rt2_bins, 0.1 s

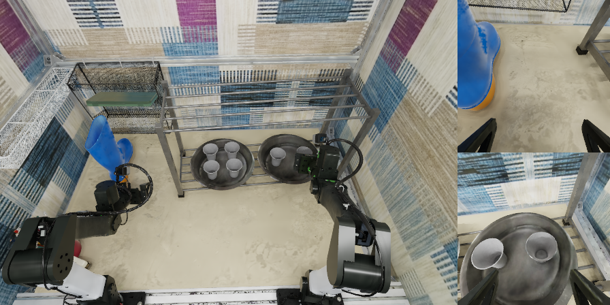R 438 -362 171, 88 -4 -48, -8 -99 -7, 81. L 393 300 75, 87 -10 -48, -7 -99 8, 93. Camera -111 -64 885, 63 0 -78, -2 -100 -1

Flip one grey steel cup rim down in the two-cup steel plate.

0 129 127 126 127 128 128 35 128 128 128 128 128 128 0
